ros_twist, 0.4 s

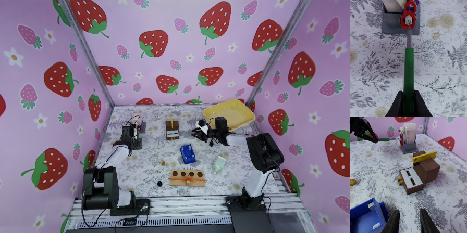R 390 -63 119, 30 89 -35, 95 -33 0, 27. L 342 308 88, 55 0 -84, 1 -100 1, 13. Camera -128 76 911, 64 -2 -77, -3 -100 0

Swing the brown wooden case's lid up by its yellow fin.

right_twist: {linear: {x: 0.000, y: 0.000, z: 0.000}, angular: {x: 0.00, y: 0.00, z: 0.00}}
right_gripper: {position: 0.028}
left_twist: {linear: {x: 0.002, y: 0.001, z: 0.000}, angular: {x: 0.00, y: 0.00, z: 0.00}}
left_gripper: {position: 0.000}
